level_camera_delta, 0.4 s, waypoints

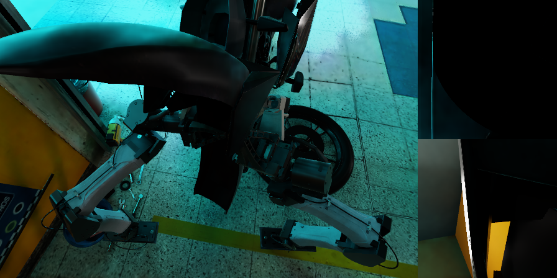R 50 305 175, -54 -84 -4, -74 45 50, 9. L 32 445 280, 93 -24 -27, -33 -25 -91, 55. Camera 1268, -1 87 49, 100 1 0

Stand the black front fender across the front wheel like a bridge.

R529484483510504511491 L496515501499504504537
